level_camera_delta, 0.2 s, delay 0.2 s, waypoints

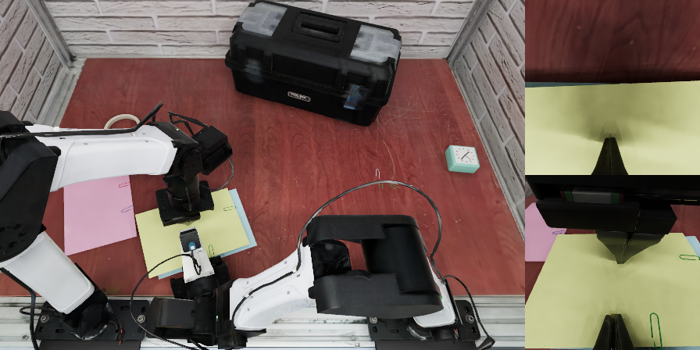R -136 679 233, -35 48 80, 93 8 36, 7. L -157 678 315, -11 99 -3, 94 11 31, 0. Camera 707, 0 85 53, 100 0 0

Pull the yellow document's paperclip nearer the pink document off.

R517518503505501490493 L500517504504498496500
